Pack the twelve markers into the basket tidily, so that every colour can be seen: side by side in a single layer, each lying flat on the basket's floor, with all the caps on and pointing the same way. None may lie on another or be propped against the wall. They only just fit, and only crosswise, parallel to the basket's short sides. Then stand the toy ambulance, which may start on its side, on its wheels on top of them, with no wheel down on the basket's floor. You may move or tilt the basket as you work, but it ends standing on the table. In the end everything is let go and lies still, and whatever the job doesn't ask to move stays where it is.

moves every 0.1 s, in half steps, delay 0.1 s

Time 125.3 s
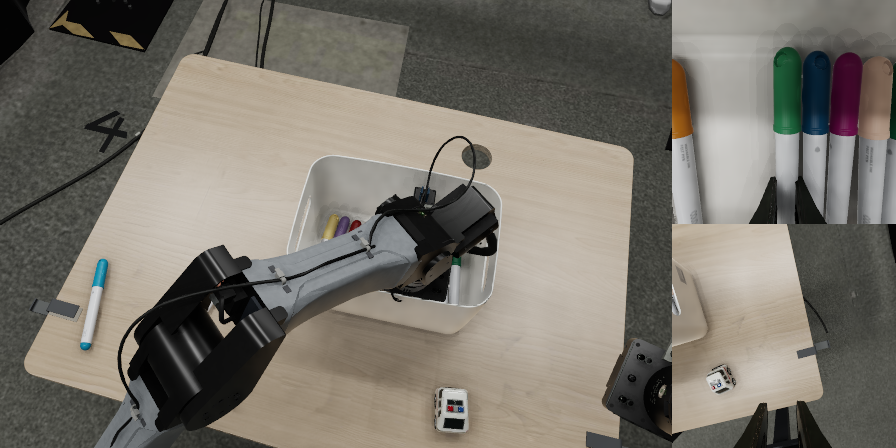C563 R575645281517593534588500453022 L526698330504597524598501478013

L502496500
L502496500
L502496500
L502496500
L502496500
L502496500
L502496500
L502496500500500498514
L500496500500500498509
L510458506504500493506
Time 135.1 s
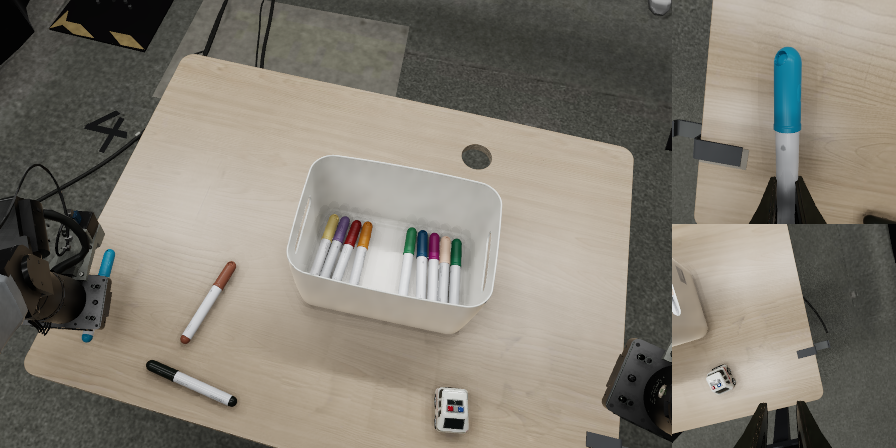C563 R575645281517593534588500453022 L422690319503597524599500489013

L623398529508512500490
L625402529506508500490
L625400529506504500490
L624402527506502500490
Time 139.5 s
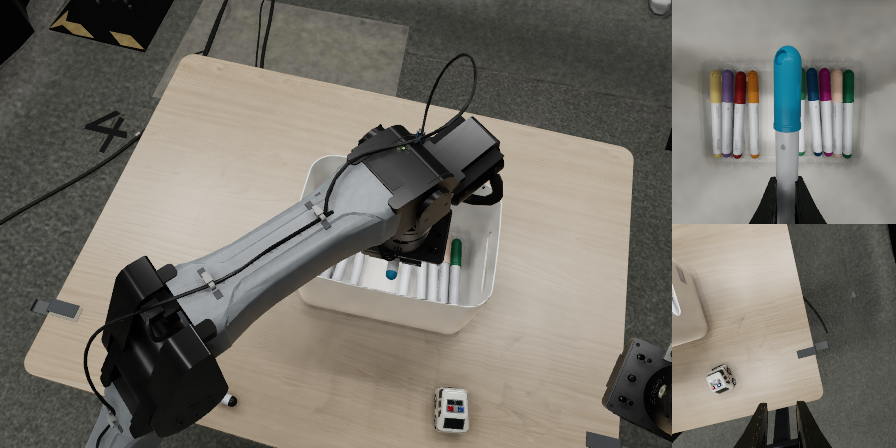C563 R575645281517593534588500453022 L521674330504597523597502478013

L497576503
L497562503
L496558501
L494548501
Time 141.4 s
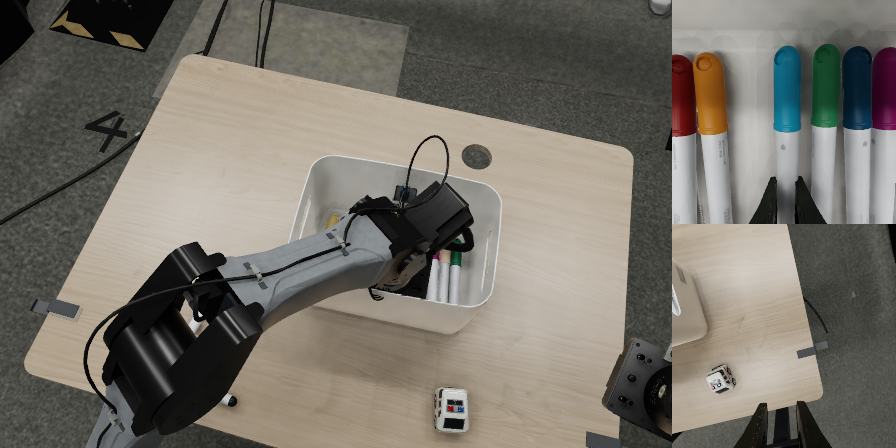C563 R575645281517593534588500453022 L520698330505597525598500478013

hold
L510500498
L517500496
L521496495
L526494496
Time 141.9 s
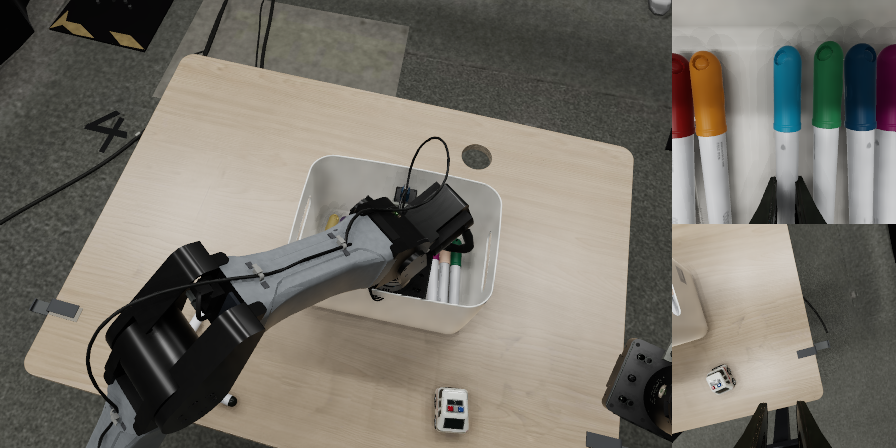C563 R575645281517593534588500453022 L520699330505597525598501478013

L520494497
L518494498
L517494496
L517494496
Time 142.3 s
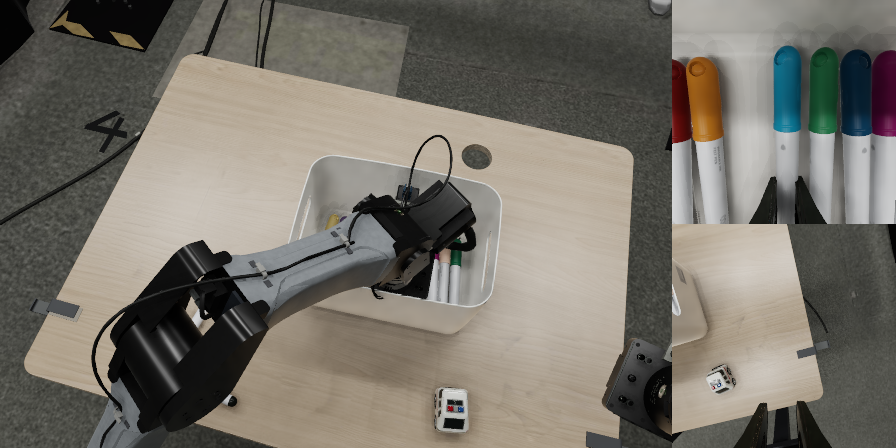C563 R575645281517593534588500453022 L520699331505597525598501478013

L517494494
L517494494
L515494494
L517494494
L517494494
L515494494
L515494494
L517494494
L517494494
L515494494
L515494494
L515494494
L515494494
L515494494
L515494494
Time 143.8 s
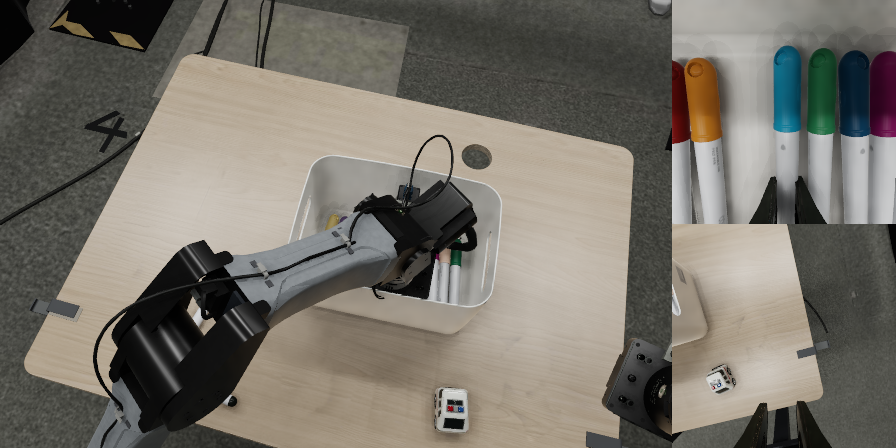C563 R575645281517593534588500453022 L521699331505597525598501478013

L512494497
L508494500
L504494501
L504494501
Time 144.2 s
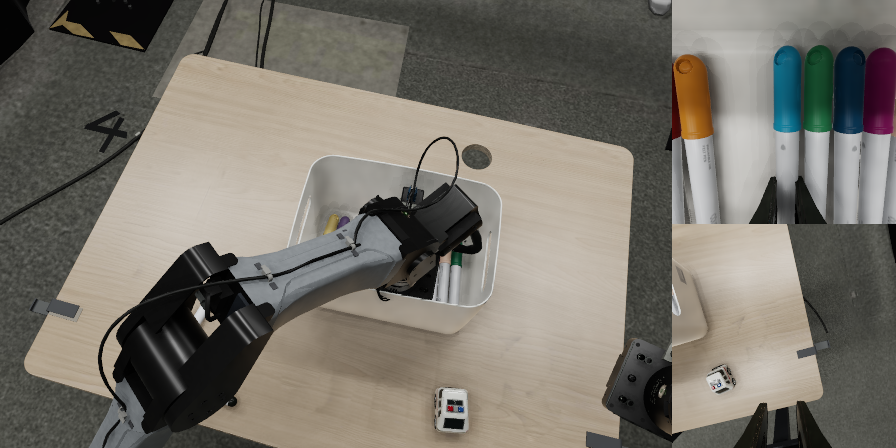C563 R575645281517593534588500453022 L522699330505597525598501478013

L504494501
L504494501
L502494500500500498514
L500494500500500498509
L510454508504500493506
L520414516509500487500
L520378516511500485500
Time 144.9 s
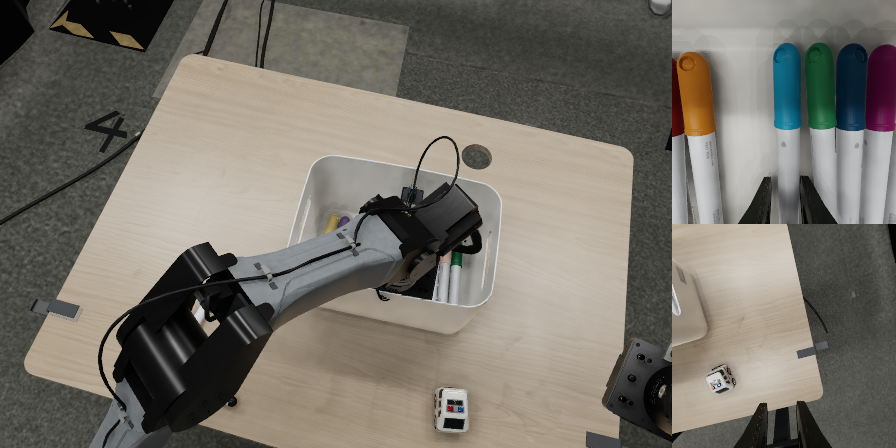C563 R575645281517593534588500453022 L522696330504597524598501478022

L513356511509500485500
L497328503509502487500
L488300503511502485500
L441318494509508487500
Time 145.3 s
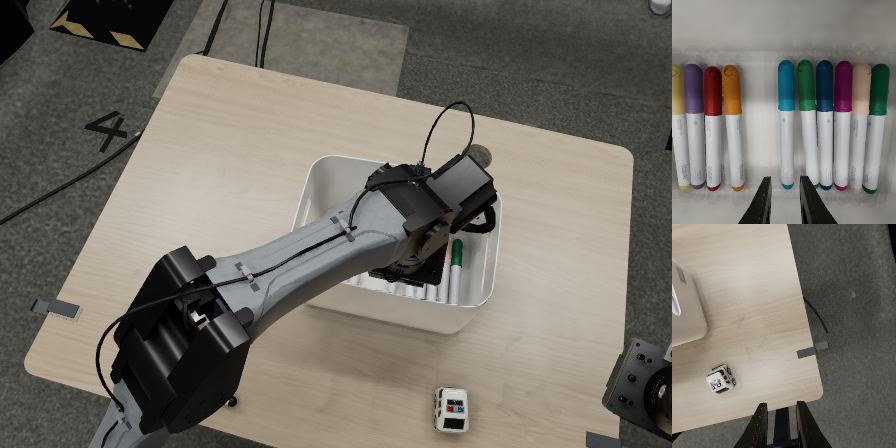C563 R575645281517593534588500453022 L521678329502597522597503478022

L396352487506516490500
L358382476503520495500
L342404471501524498500
L340436463502528500500
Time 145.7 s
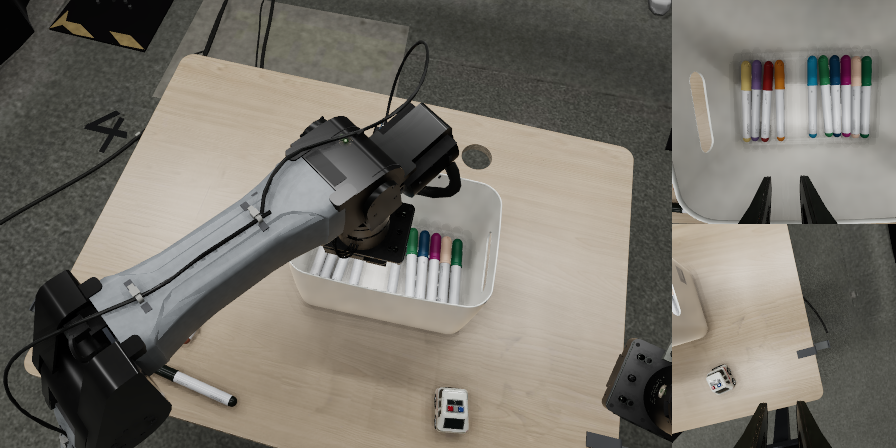C563 R575645281517593534588500453022 L503658327506597523596501473022

L341458457502532500500
L343502459502532500500
L352532461503530497500
L367568461504528499500
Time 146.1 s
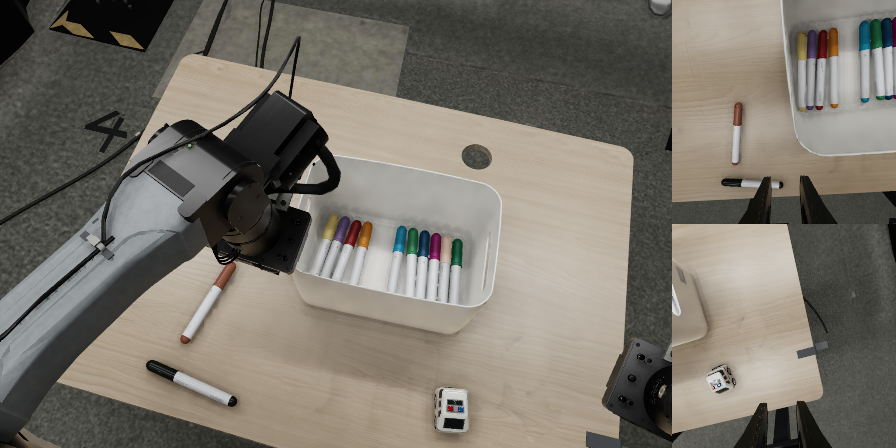C563 R575645281517593534588500453022 L476657322507597523594501465022

L379586462504526499500
L399588465504520499500
L410584469502516500500
L439572478504514499500
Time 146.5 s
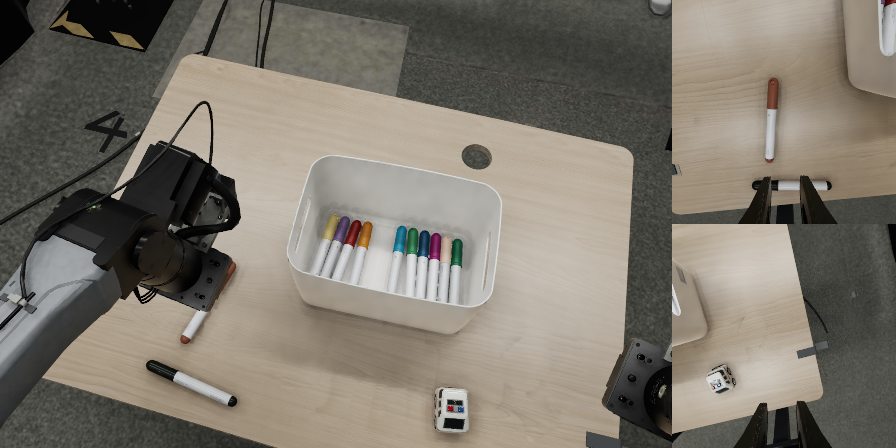C563 R575645281517593534588500453022 L456673318508597523592502461022

L461566485503514497500
L483554488501512498500
L491544488498508499500
L500526490500508498500
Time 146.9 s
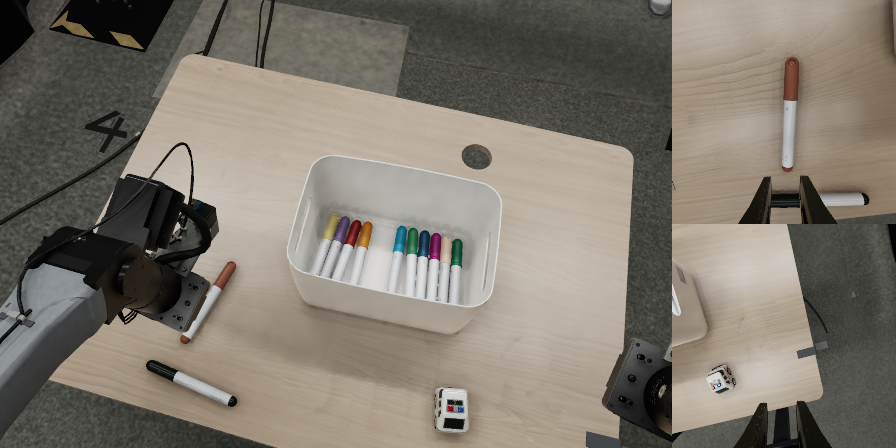C563 R575645281517593534588500453022 L452683317509597523590502457022

L503516489498506499500
L501510489500506498500
L502506491
L500506492
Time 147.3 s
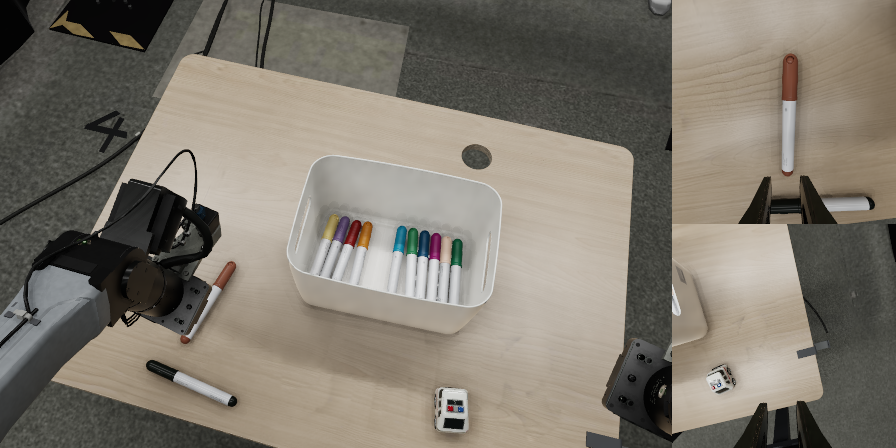C563 R575645281517593534588500453022 L452684317509597522590502456022

L500506492
L500506492
L500506492
L500506492
L500504492
L501498496
L502496500
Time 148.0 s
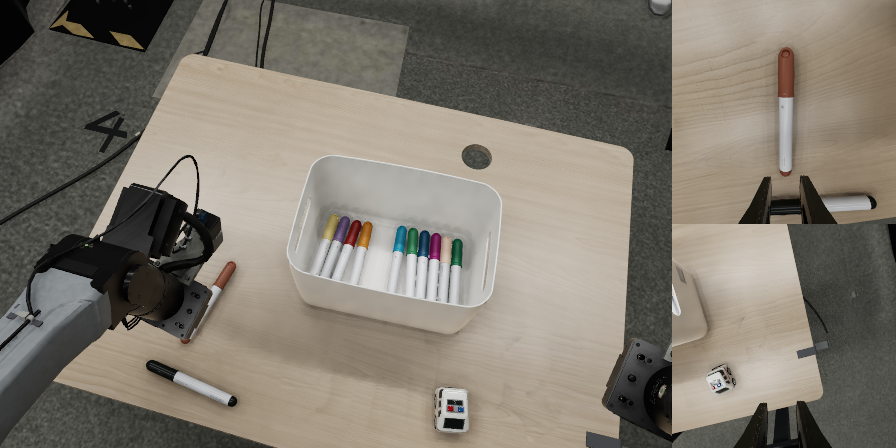C563 R575645281517593533588500453022 L452686316509597521589501455022

L500494502
L500494500
L500494500
L500494500
L500494500
L500494500
L500494500
L500496500
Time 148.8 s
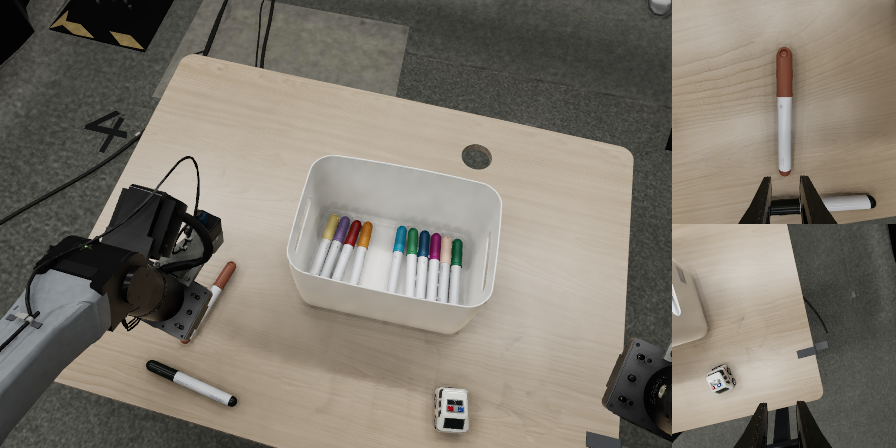C563 R575645281517593533588500453022 L452685316510597522589501454022

hold
hold
hold
L502524508500500500518
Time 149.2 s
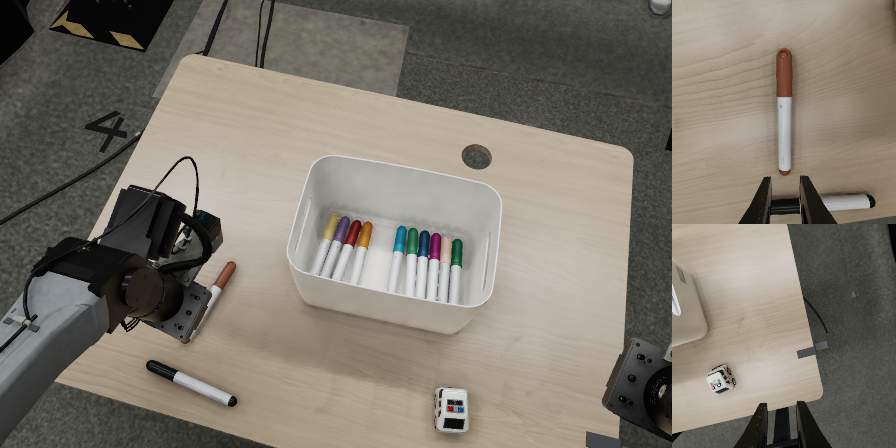C563 R575645281517593533588500453022 L452685316510597522589501454022

L506550515500500500518
L505568511496500501509
L503576503490498502500
L501562498490498502500
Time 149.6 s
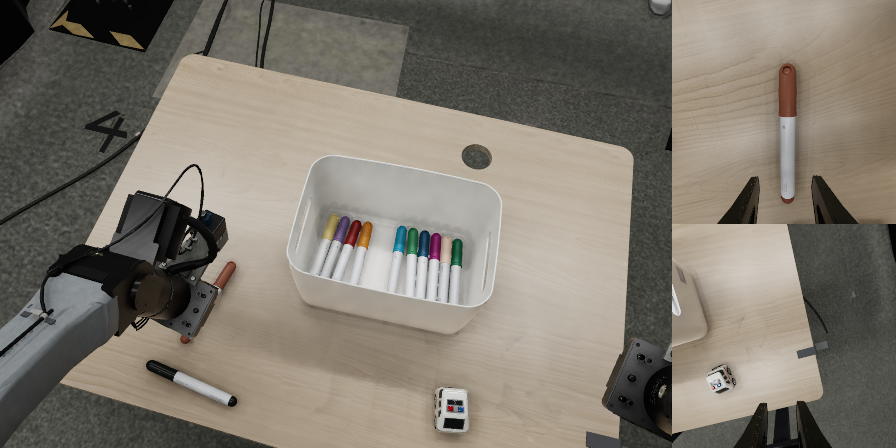C563 R575645281517593533588500453022 L453693319511596525589502454039

L501550498492498502500
L499540496492498502500
L499534496492498502500
L499524494492498502500
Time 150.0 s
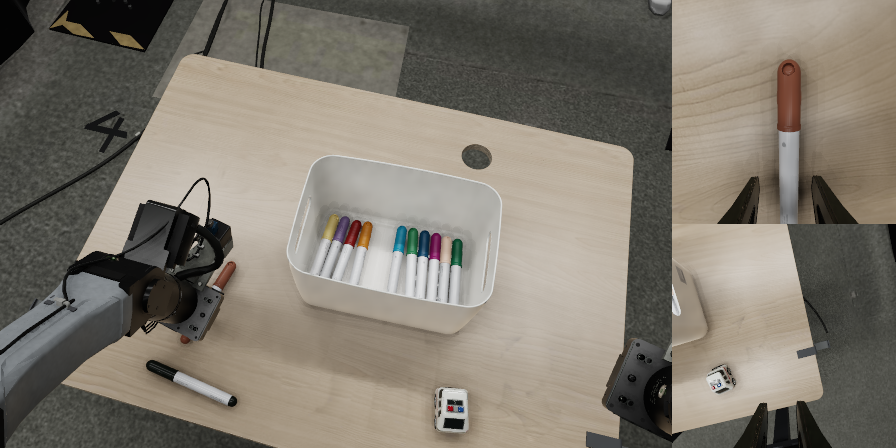C563 R575645281517593533588500453022 L453699320511596524589502454039

L499518494494498501500
L499514496
L499512494
L499512496494498501500
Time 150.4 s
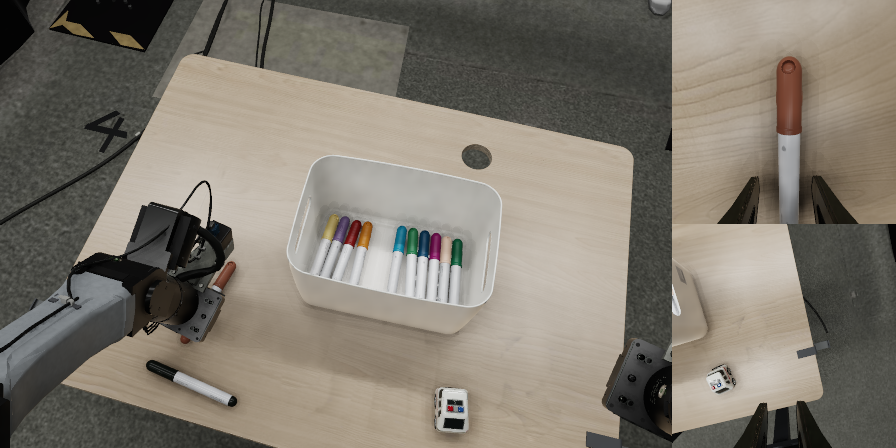C563 R575645281517593533588500453022 L453699320511596524589502454039

L499512496494498501500
L499512494494498501500
L499512496
L499512496494498501500
L499512496
L499512496
L499512496
L499512496
L499508496
hold
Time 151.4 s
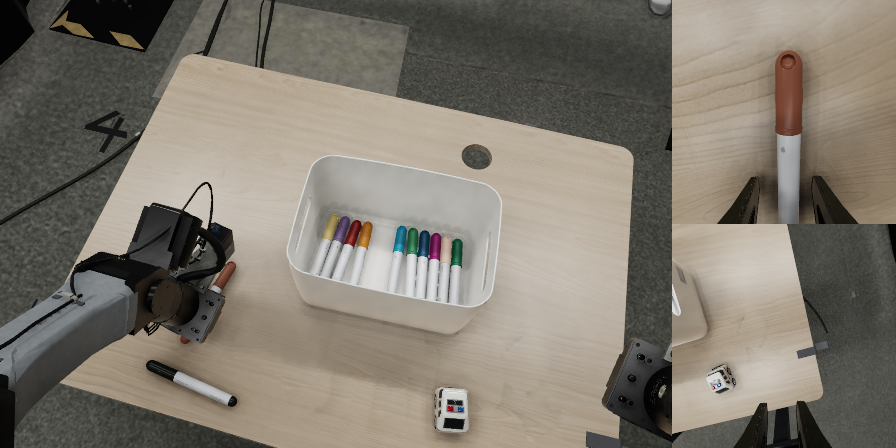C563 R575645281517593533588500453022 L453701319510597522589501454039

hold
hold
L500500500500498500461
L500500500500498500461
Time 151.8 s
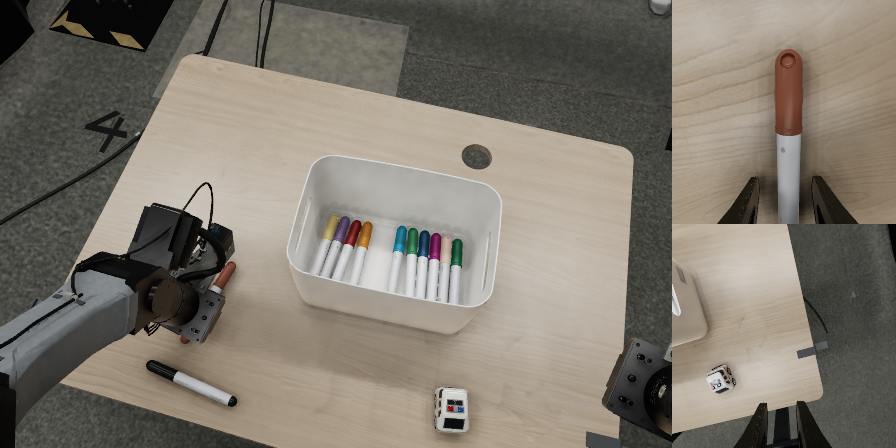C563 R575645281517593533588500453022 L453701319510597522589501454015

L500500500500498500485
L500500500500498500488
L500500500500500500488
L500500500500500500488
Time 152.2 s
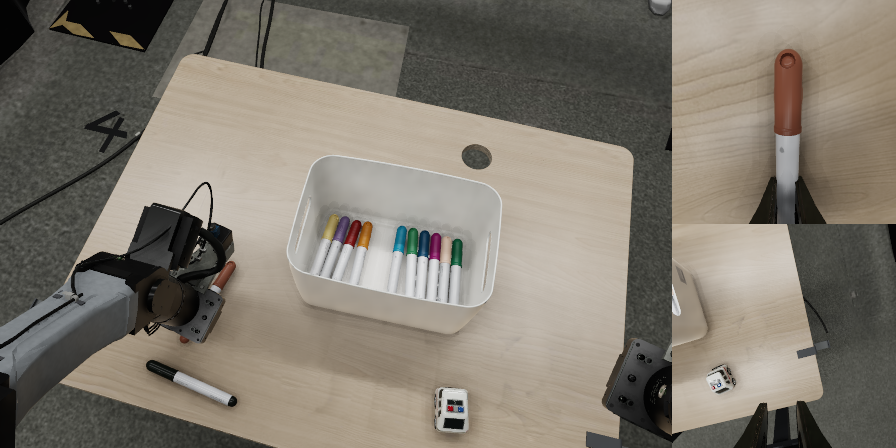C563 R575645281517593533588500453022 L453701319510597522589501455013

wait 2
L504466516506500499490
L510430531514500497490
L524394531515500494490
L539366532519498493490
L560352524515494494490
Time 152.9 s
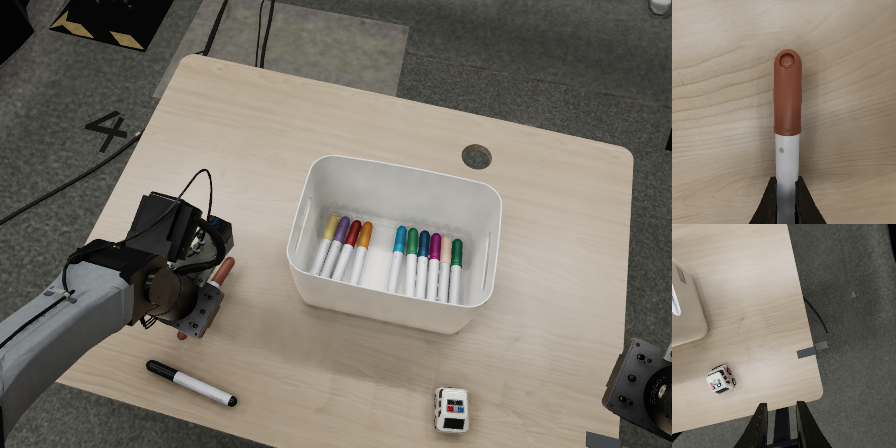C563 R575645281517593533588500453022 L456691319511597521589500454013

L571350519509488496490
L582346523511484495490
L589348525511480495490
L603368526509478494490
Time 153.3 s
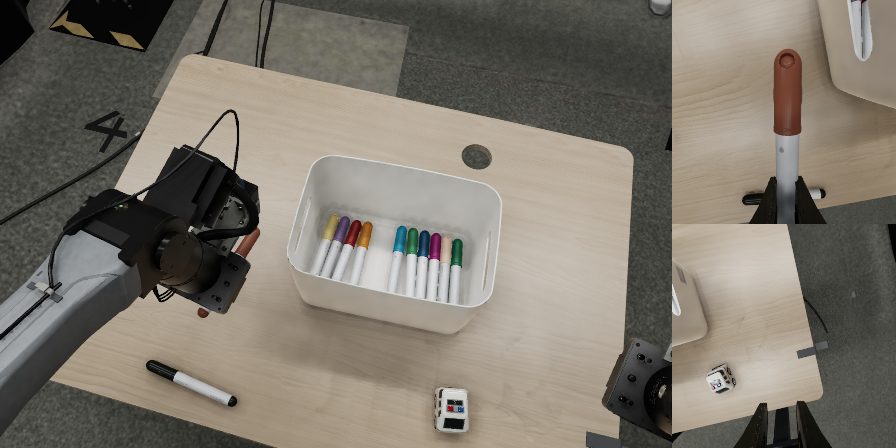C563 R575645281517593533588500453022 L470667319512597521589499455013

L613384525509478494490
L629410523509476494490
L640430523509474494490
L644456524507476494490
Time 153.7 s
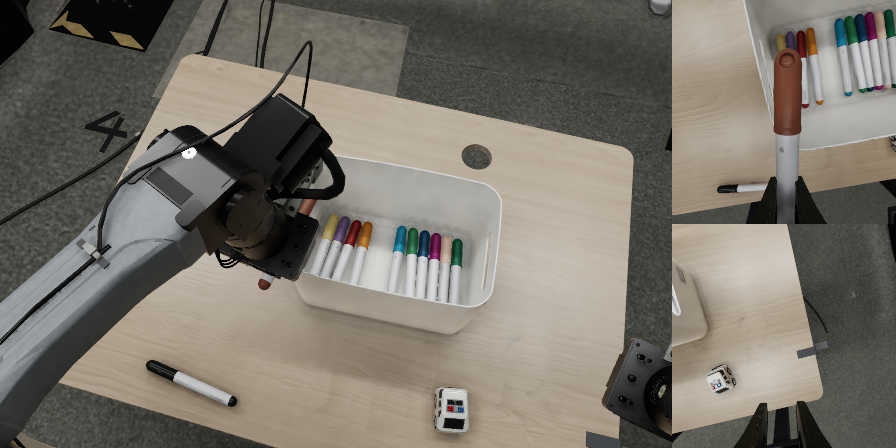C563 R575645281517593533588500453022 L492652321513597523591497459013

L645472526507476494490
L628482524507478494490
L614488521509478494490
L589496519509478494490
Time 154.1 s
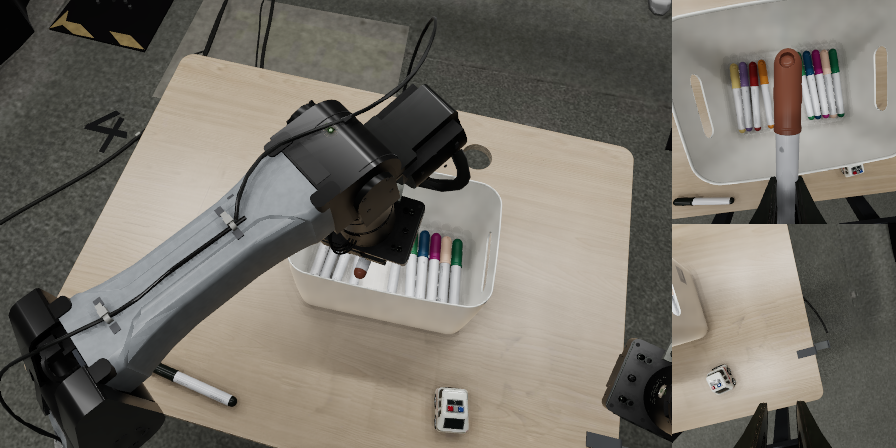C563 R575645281517593533588500453022 L516651323513596523594495465013

L575504518509476494490
L548508517507478496490
L532508515508482498490
L505510513505486503490
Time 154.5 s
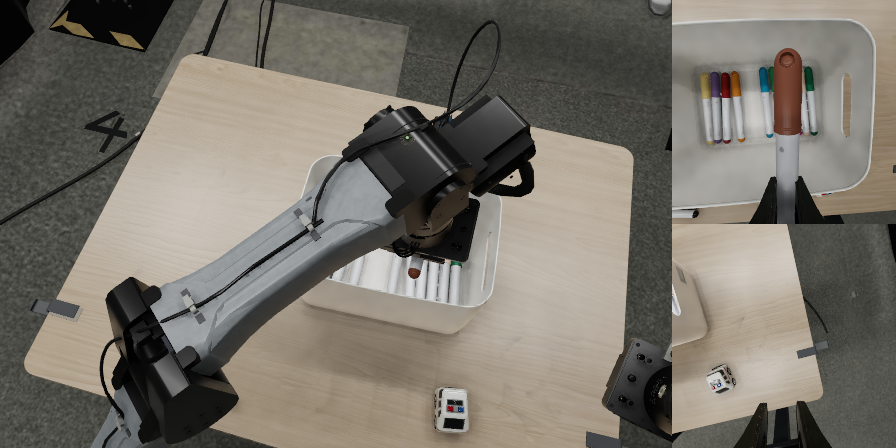C563 R575645281517593533588500453022 L527654325513596525596494473013

L489516513502490508490
L484510512504494507490
L488508511504496507490
L490506509503496505490
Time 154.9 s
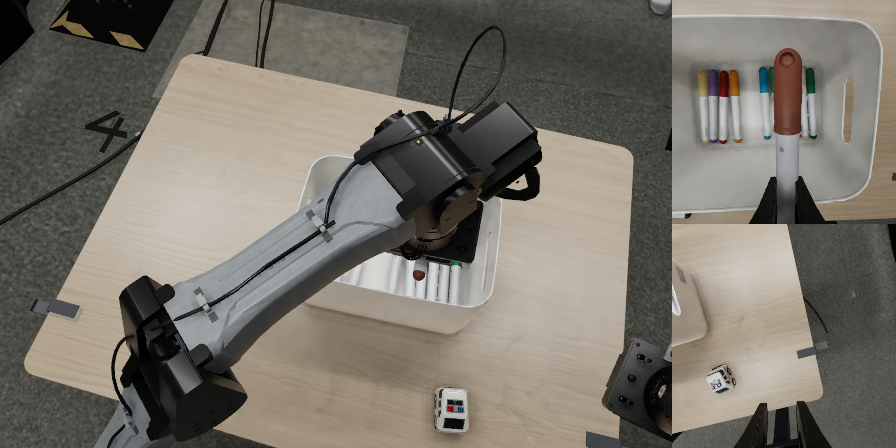C563 R575645281517593533588500453022 L527656325511596525597495476013

L492502510503496503490
L492502510503496503490
L494502508503498503490
L494502508503498503490
L494502508503498503490
L494502508503498505490
L494502508503498503490
L496502507
L496500507
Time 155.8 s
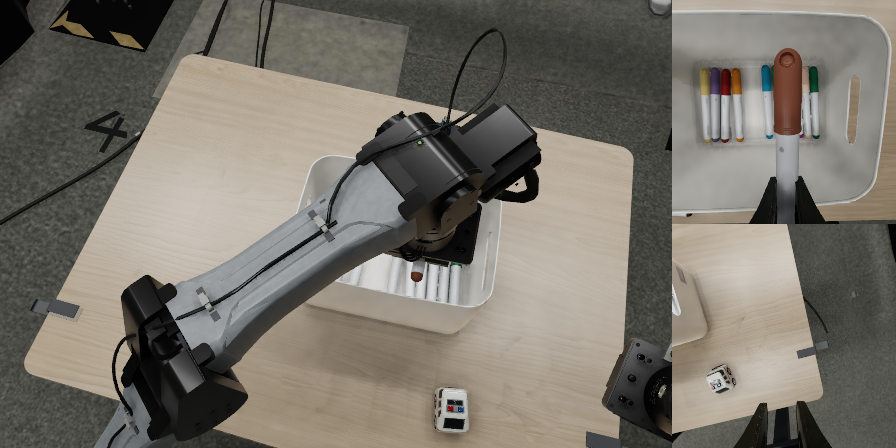C563 R575645281517593533588500453022 L527656325510596525597496476013

L496500507
L496500507
L496500507
L496500507
L496500507
L496500507
L496500507
L496498507
L498498507
L497498505
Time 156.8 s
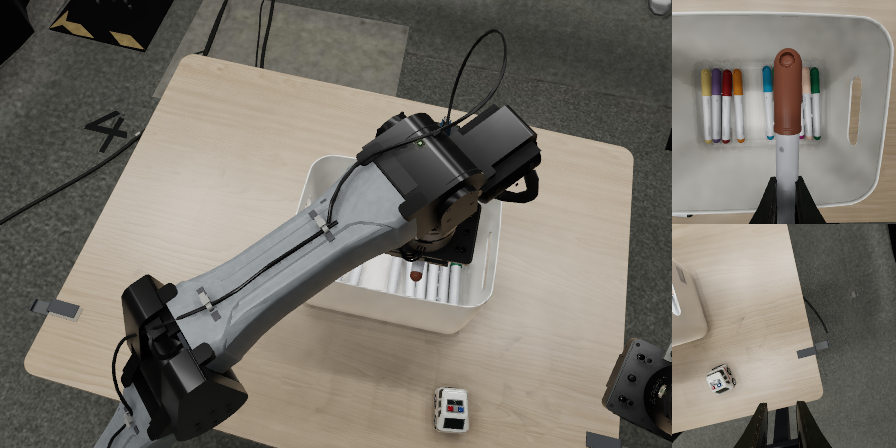C563 R575645281517593533588500453022 L526656325510596525597496476013

L497498505
L497498505
L497498505
L488520509502498501490
L479542516501498504490
L457566519498498507490
L447564526
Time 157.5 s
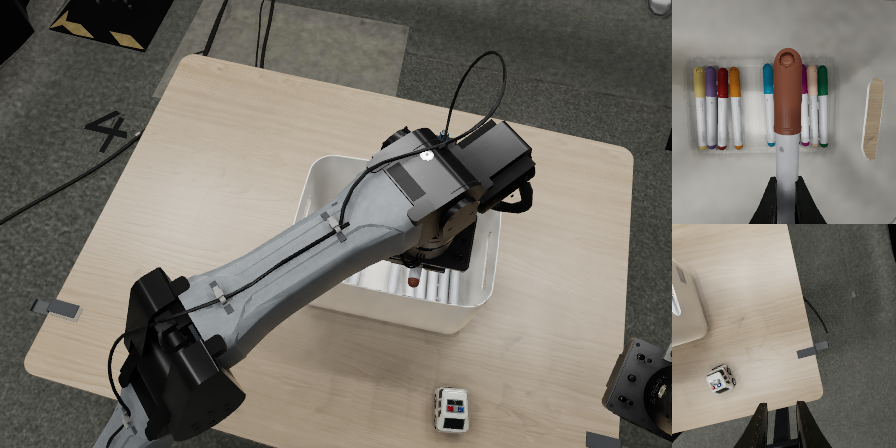C563 R575645281517593533588500453022 L525668327506597523598500478013

L442564525502500500490
L445568520500504502490
L464570511
L481572505
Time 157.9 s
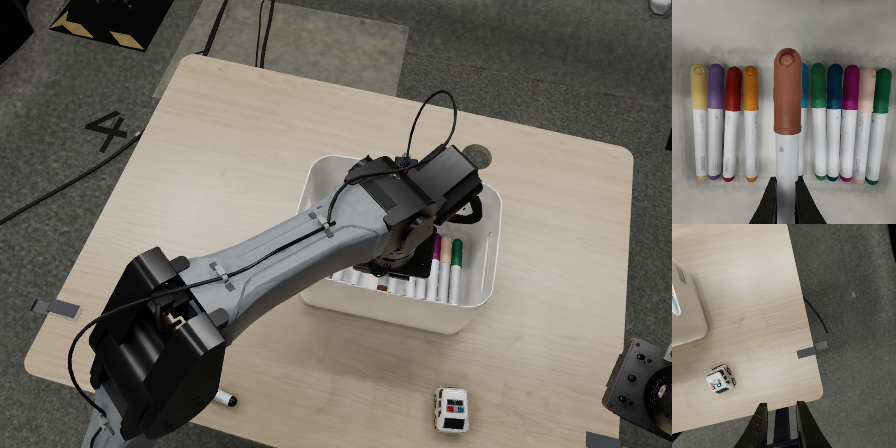C563 R575645281517593533588500453022 L517686331503597523598502480013

L492554500
L496544499
L498530500
L498524500
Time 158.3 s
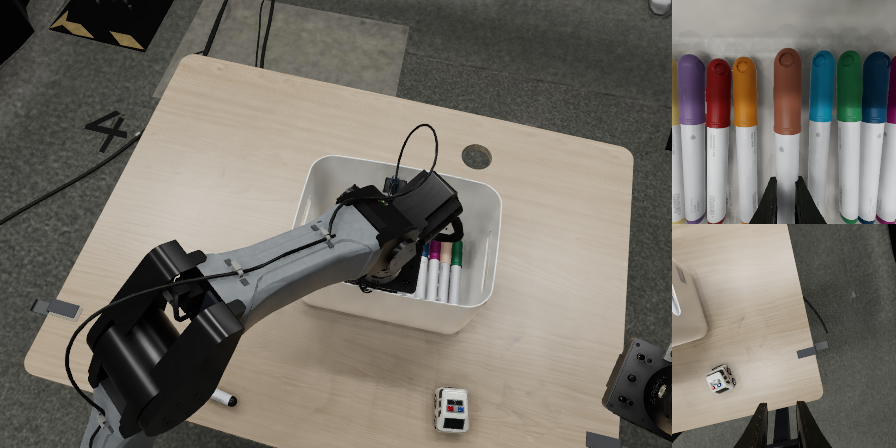C563 R575645281517593533588500453022 L516695331505597524598501479013

L498516500
L498512500
L498508500
L498508500
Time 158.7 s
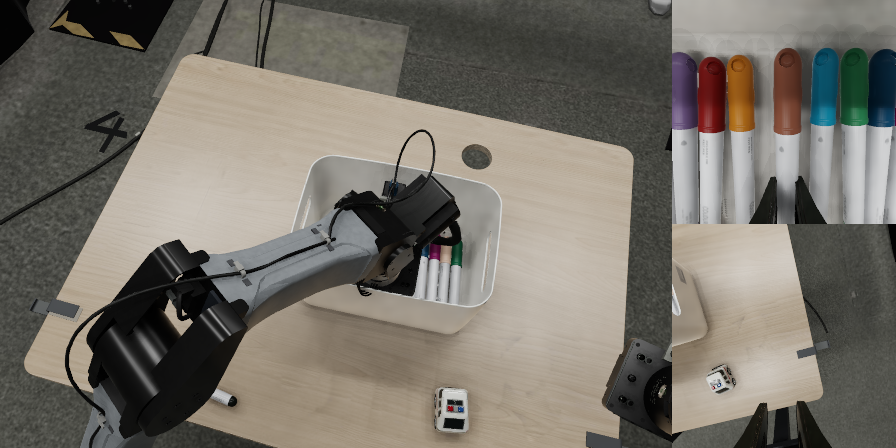C563 R575645281517593533588500453022 L516696331505597525598500479013

L498508500
L498508500
L498508500
L498508500
L498504500
hold
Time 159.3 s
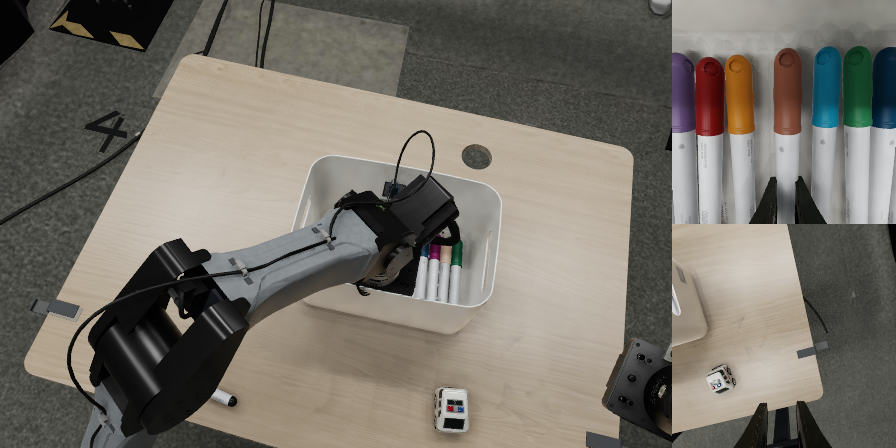C563 R575645281517593533588500453022 L516697331505597524597501478013

hold
hold
L488500501
L476500504
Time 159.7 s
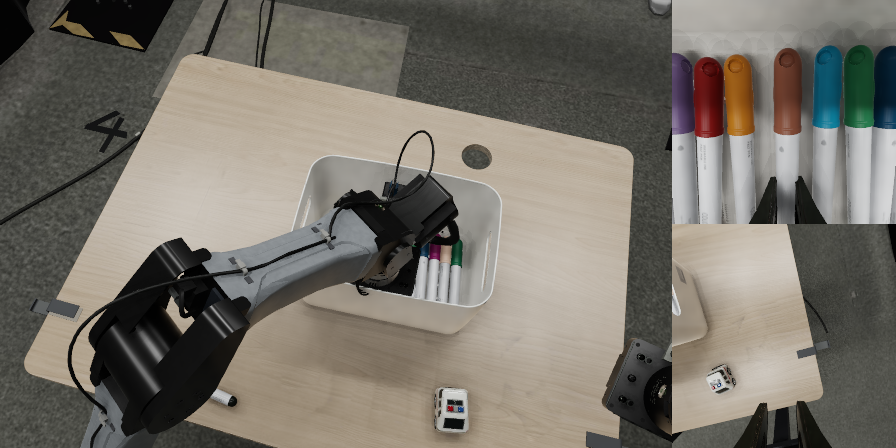C563 R575645281517593533588500453022 L515698331505597524597501477013

L474496504
L476492504
L486492501
L498492499
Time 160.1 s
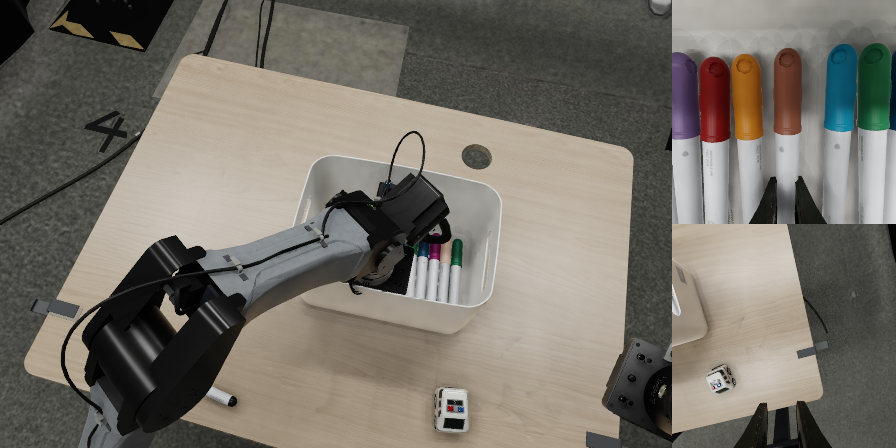C563 R575645281517593533588500453022 L514699332506597523597499477013

L513492495
L525490492
L532490494
L538492495
L532492494
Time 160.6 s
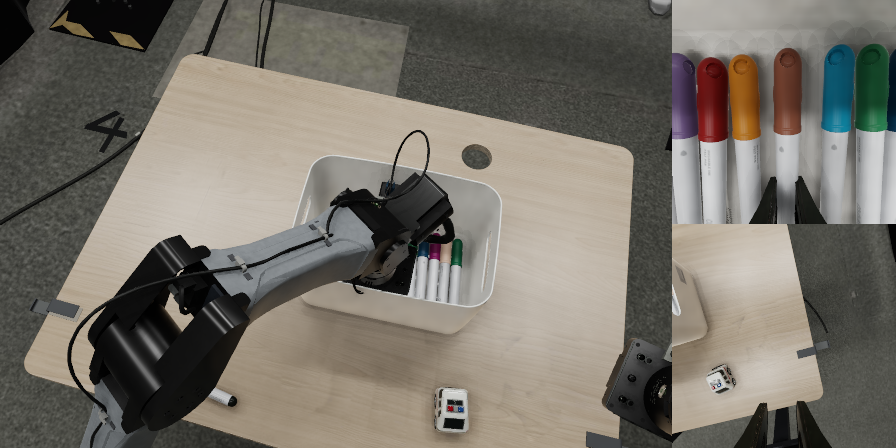C563 R575645281517593533588500453022 L516698332505597523597501477013

L524492496
L516490498
L514492499
L514492499
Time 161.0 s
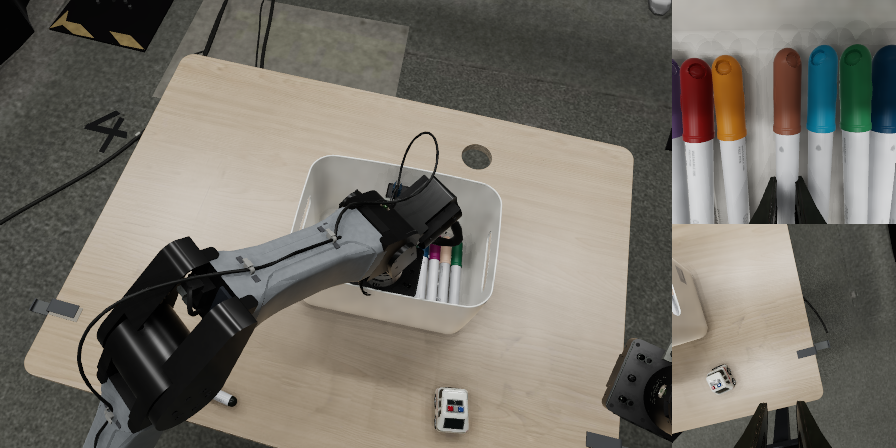C563 R575645281517593533588500453022 L517699331504597523597501477013

L514492499
L514492499
L514490499
L512492499
L508492500
L507492502
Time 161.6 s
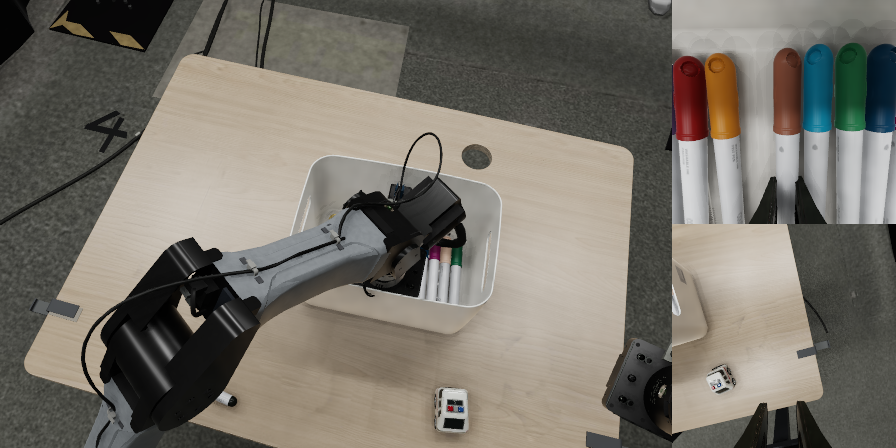C563 R575645281517593533588500453022 L518699331504597523597501477013

L507492502
L507492502
L507492502
L507492502
L506492500
L506492500
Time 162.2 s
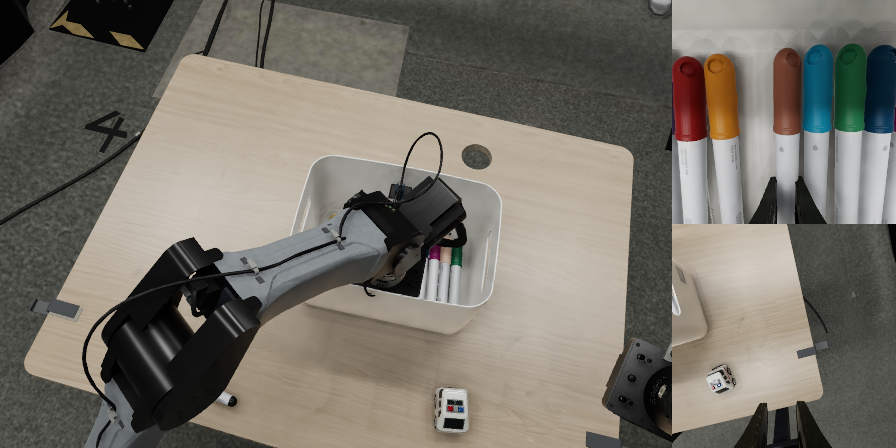C563 R575645281517593533588500453022 L518698331504597523597501478013

L504492501
L503492503
L503492503
L503494503
L503494503
L503494503
L503494503
L503494503
L500494502
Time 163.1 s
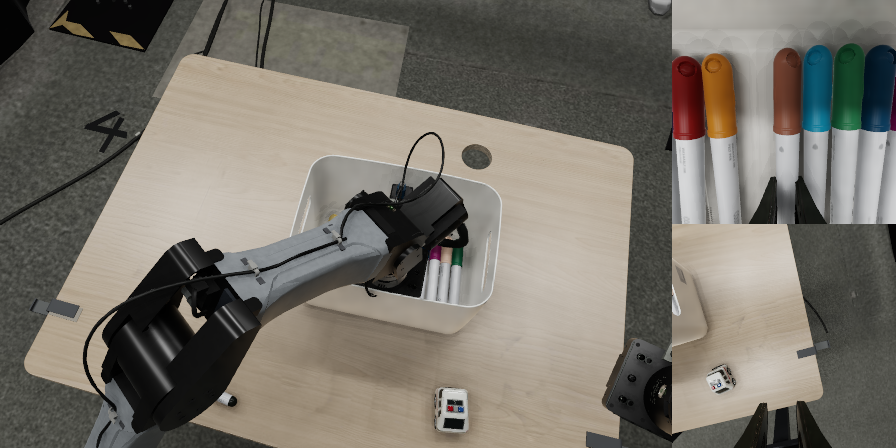C563 R575645281517593533588500453022 L518698331505597523597501478013

L500496502
L500496502
L500496502
L500496500502498500514
L498496499502498500509
L508456506507498494506
